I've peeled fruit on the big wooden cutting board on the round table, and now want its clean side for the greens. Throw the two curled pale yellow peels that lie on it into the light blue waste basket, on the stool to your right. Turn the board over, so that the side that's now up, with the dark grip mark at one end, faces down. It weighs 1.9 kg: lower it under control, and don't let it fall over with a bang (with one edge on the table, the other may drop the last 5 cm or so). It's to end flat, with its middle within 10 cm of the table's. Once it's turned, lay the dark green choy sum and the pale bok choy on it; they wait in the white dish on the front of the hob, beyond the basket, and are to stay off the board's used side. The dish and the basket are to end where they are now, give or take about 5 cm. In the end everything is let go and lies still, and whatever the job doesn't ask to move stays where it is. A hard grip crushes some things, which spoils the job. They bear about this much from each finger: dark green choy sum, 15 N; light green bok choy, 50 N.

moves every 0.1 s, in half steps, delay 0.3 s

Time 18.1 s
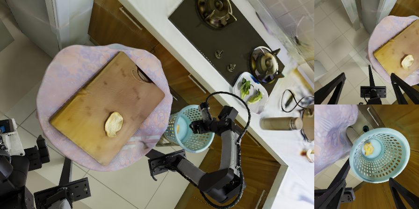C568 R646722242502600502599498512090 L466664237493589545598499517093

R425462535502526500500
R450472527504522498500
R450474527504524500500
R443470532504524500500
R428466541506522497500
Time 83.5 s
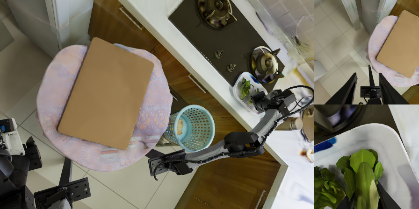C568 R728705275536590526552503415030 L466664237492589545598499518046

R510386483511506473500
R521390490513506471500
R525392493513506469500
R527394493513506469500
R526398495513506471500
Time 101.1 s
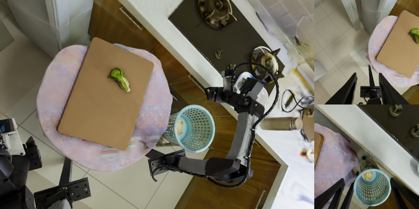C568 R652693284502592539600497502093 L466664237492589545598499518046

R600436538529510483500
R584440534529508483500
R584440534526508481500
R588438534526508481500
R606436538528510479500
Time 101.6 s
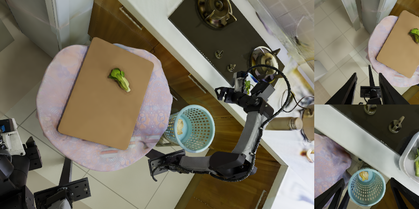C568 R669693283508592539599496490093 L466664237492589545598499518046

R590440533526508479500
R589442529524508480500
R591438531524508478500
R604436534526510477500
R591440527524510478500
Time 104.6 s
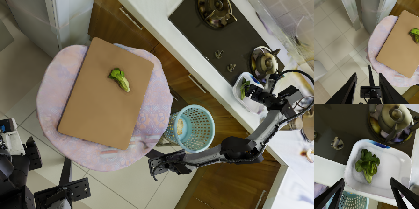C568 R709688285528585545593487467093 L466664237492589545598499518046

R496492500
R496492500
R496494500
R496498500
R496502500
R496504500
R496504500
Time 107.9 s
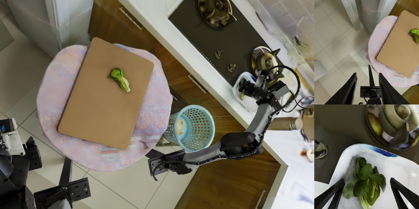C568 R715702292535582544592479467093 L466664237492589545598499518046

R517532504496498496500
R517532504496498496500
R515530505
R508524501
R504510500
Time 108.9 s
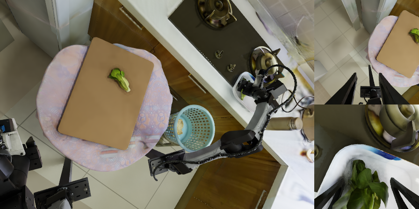C568 R717705293536582544592476469093 L466664237492589545598499518046

R498506498
R498506498
R498506498
R498506498
R498506498
R498506498498502502495
R498506498498502502495
R498506498498502502495
R500504498498502502495
R500504498498502502495
R500504496498502500495
R500502496498500500495
R500502496498500500495
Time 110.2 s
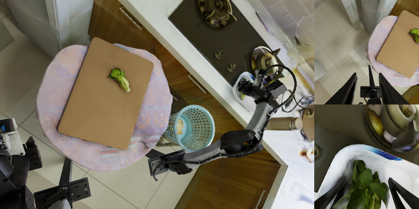C568 R717706294536582544592477469085 L466664237492589545598499518046

R498502498498500500495
R498502498498500500495
R498502498498500500495
R500500498500500500495
R500500498500500500495
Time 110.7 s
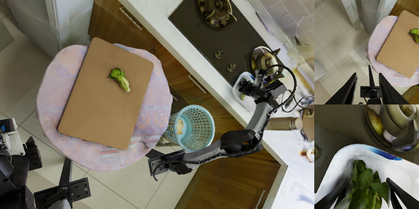C568 R717706294536582544592476468076 L466664237492589545598499518046

R498500498500500500495
R498500500500500500495
R498500500500500502495
R498500498500500502495
R498500500500500502508
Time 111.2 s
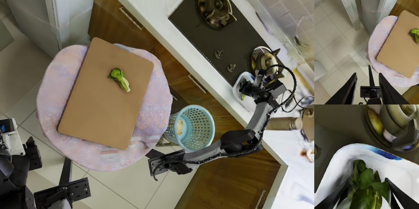C568 R718706293536582543592476468071 L466664237492589545598499518046

hold
hold
hold
hold
R498482500
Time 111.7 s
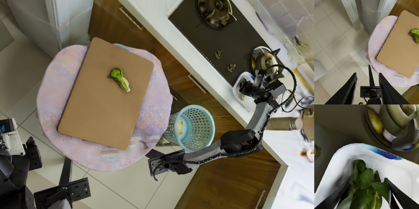C568 R718706293536583543592476468069 L466664237492589545598499518046

R500462500
R493430493
R489398489
R474370476505500493500
R462360465507500493500
R467394469505500493500
R478404480509500491500
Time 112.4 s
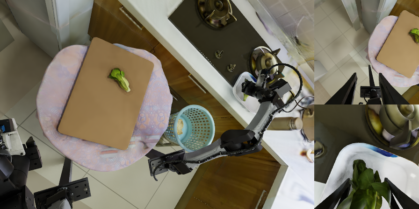C568 R716700292534585541592478469069 L466664237492589545598499518046

R491414495513500487500
R500424500513500487500
R502426504515500485500
R505426506515500485500
R505434506515500485500
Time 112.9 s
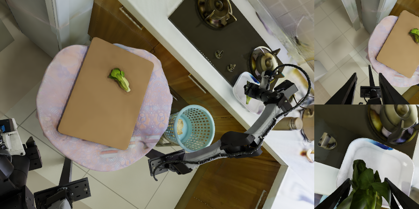C568 R711694287530588537593481470069 L466664237492589545598499518046

R507448507513500487500
R507470507507500491500
R507494507
R507510505
R504516504
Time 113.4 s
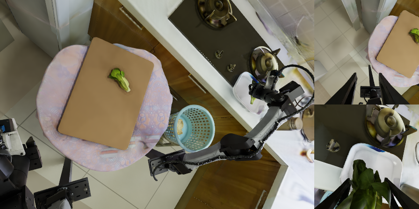C568 R711684287536583542592477468069 L466664237492589545598499518046

R504520502
R502520502
R502520502
R502520502
R502518500
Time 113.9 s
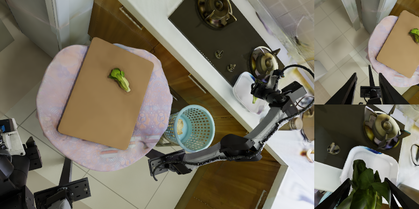C568 R712682288538582544591475468069 L466664237492589545598499518046

R500514500
R498504500
hold
hold
R469500495500494500500
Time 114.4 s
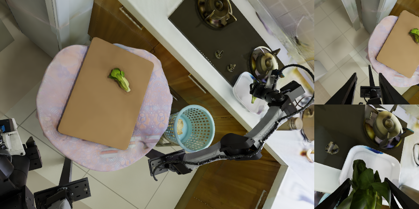C568 R712684288537583543592476468069 L466664237492589545598499518046

R439500494500490500500
R413494490502484500500
R403458499509480493500
R404438505515480488500
R430442507515482488500
R428458505511482491500
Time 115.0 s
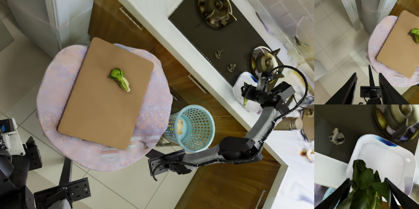C568 R703692285530587539594480472069 L466664237492589545598499518046

R422474504508482495500
R405480499506480497500
R422472502508482495500
R424466499510482495500
R421468498510482495500
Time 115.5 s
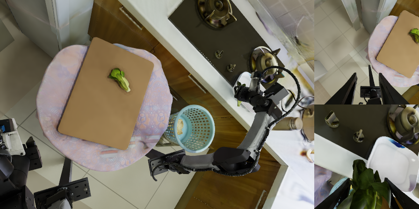C568 R688688285529585544596478481069 L466664237492589545598499518046

R407476495508480495500
R421478498508482497500
R423476495508484497500
R423480495508484497500
R409484491506482497500
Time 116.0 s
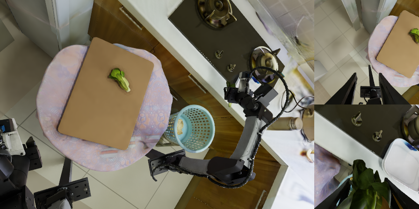C568 R672687284524585547597478491069 L466664237492589545598499518046

R423482493506486497500
R427482493508488497500
R427486489506490497500
R414492486506488499500
R429488491506490499500
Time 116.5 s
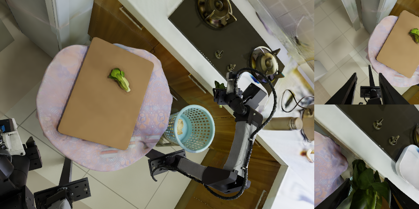C568 R656687284519584551597477502069 L466664237492589545598499518046

R433490488506490499500
R429492489506490499500
R414498486504488500500
R431494489506490499500
R435494488506492499500
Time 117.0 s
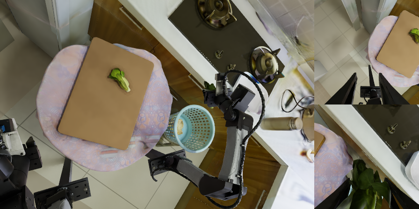C568 R642687283514584552597477511069 L466664237492589545598499518046

R432498486506492499500
R420502486506490499500
R435498488506492499500
R439498488508492499500
R437502490508492499500
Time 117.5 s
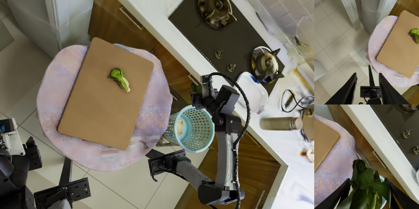C568 R628689281510584553595477519069 L466664237492589545598499518046

R422506487506490499500
R437500490506492499500
R441502492506494501500
R439506490508494501500
R424510487508490501500
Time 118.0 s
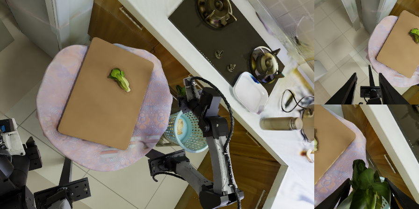C568 R610693279503584554592477531069 L466664237492589545598499518046

R439504488508492501500
R443502491508494501500
R441506494508494501500
R427514489506490501500
R439512492504492502500
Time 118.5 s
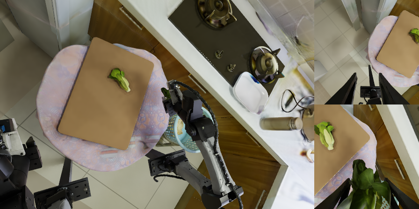C568 R596697276498584554589477540069 L466664237492589545598499518046

R443518493504494502500
R439522496504494500500
R425528491504490500500
R439522494504492502500
R443522495504494502500
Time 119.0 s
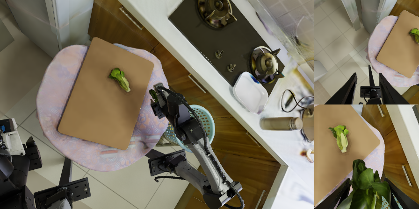C568 R582700274493583555585476547069 L466664237492589545598499518046

R439520496504494502500
R425524493504490502500
R439518494504492502500
R439516496506494501500
R436514498506494503500
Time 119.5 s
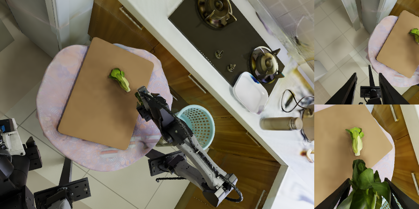C568 R568706272489584553580476555069 L466664237492589545598499518046

R421522496506490501500
R436512500506492503500
R438510504509494505500
R432510507509494507500
R422518506509494507500
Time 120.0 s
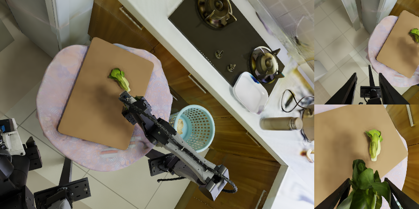C568 R555713269485585551574476562069 L466664237492589545598499518046

R428530505507496505500
R440530508509500505500
R453524511509502507500
R461516512509504507500
R471502511509504507500
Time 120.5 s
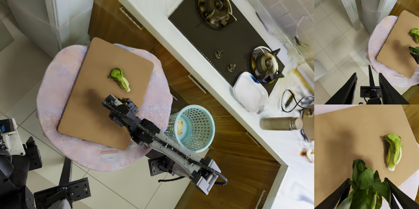C568 R543722267482585549570476567069 L466664237492589545598499518046

R479504510509504505500
R485504508507504505500
R487510507506502503500
R490514503
R494516501
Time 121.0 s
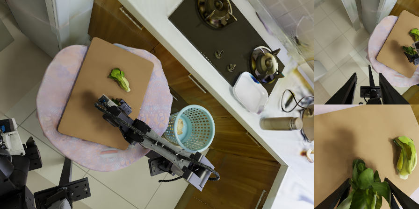C568 R538727267481584551571476566069 L466664237492589545598499518046

R496518498
R498520498
R498518498
R500512498
R502506496
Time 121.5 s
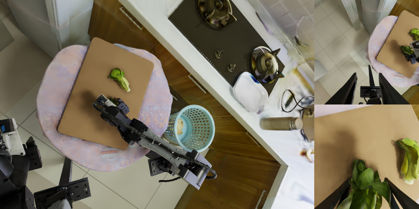C568 R536730268480583552571476566069 L466664237492589545598499518046

R504506496
R504506496
R504506496
R504504496
R504504496
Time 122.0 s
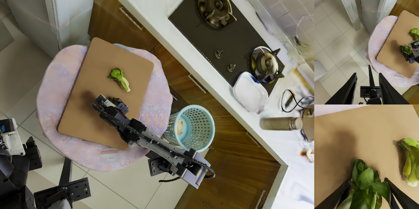C568 R535731268479582553572476565069 L466664237492589545598499518046

R504504496
R504504496
R504504496
R504504496
R504504496
R504504498
R504504496
R504504496
R504504498498500498525
R504504498498500498525
R501506494496498500514
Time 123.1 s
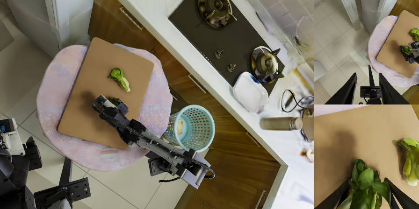C568 R535731268480582554572475565069 L466664237492589545598499518046

R499510492494498499500
R499510492494498499500
R499510492494498499500
R500498482494498499500
R501486470494498499500
R507456449
R514426432
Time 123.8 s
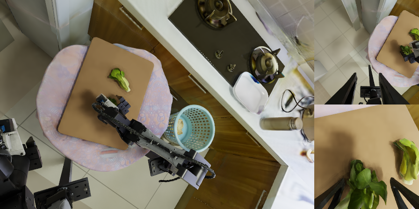C568 R536730269481581556573473563093 L466664237492589545598499518046

R532394439500502502500
R543364464507508509500
R566360498507516511500
R582370520505520512500
R592376537505524512500
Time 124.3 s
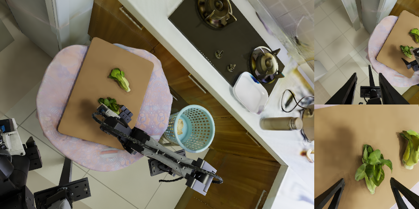C568 R538724257482585549569476568093 L466664237492589545598499518046

R593374545505524514500
R589370544507520513500
R588368542507518513500
R588370540507516511500
R590372535507514511500
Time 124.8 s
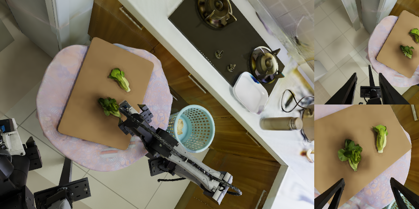C568 R555706259485586548579481559093 L466664237492589545598499518046

R561400524509508509500
R531430513513500505500
R508452503512496503500
R499456508515496505500
R497454514518498504500
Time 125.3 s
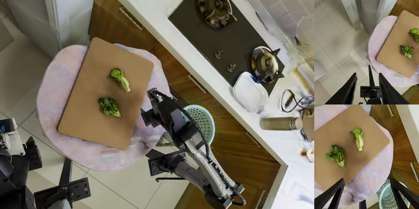C568 R572690265488587547587487548093 L466664237492589545598499518046

R498452518521500506500
R498452518519500506500
R496460517517500506500
R498476516512502503500
R501494510506502499500
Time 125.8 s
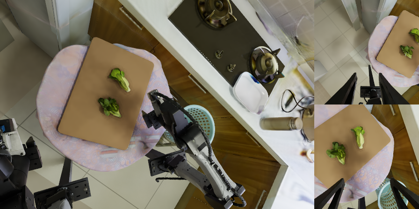C568 R573688264486588546586487550093 L466664237492589545598499518046

R501500508
R500502504
hold
hold
R498504500
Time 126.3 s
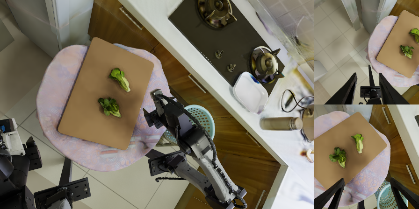C568 R572684266485584552586486549093 L466664237492589545598499518046

R498504500
hold
hold
hold
hold
hold
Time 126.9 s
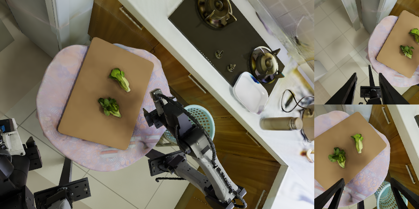C568 R572684266485584552586485549093 L466664237492589545598499518046

hold
hold
hold
hold
hold
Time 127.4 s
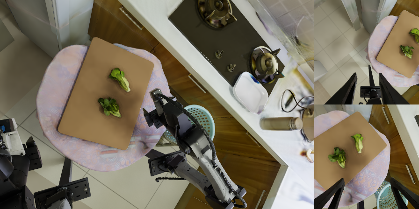C568 R572684266485584552586485549093 L466664237492589545598499518046

hold
hold
hold
hold
hold
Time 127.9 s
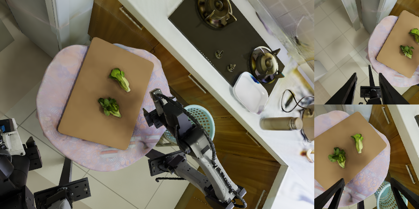C568 R572684266485584552586485549093 L466664237492589545598499518046

done
